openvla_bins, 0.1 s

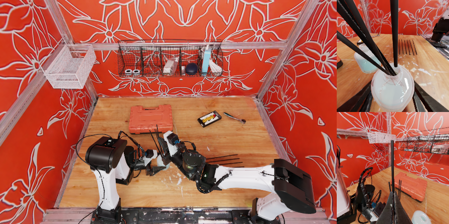R -32 117 717, -65 -56 51, 76 -49 42, 2. L -31 252 882, 96 -6 27, 22 74 -63, 67. Camera 877, 0 -65 -76

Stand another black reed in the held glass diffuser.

128 128 128 128 128 128 0 128 128 128 128 128 128 163
